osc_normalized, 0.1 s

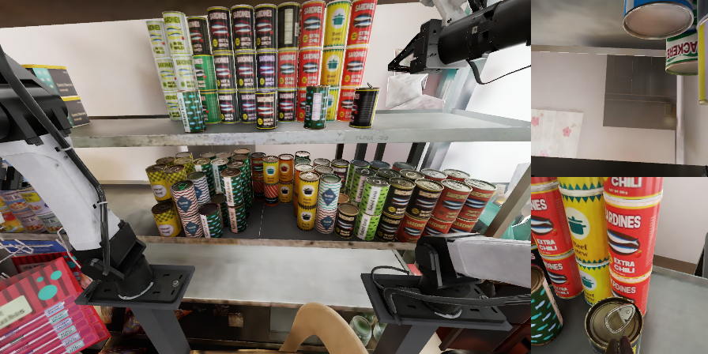R 208 -231 424, 89 39 -24, 40 -91 -1, 0. L 110 578 219, 83 -4 -55, 2 100 -4, 92. Camera -245 -5 407, 89 8 -46, 7 -100 -3

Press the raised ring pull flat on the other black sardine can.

[0.002, -0.002, 0.001, 0.000, 0.000, 0.000, 1.00, 0.000, 0.000, 0.000, 0.000, 0.000, 0.000, -1.00]
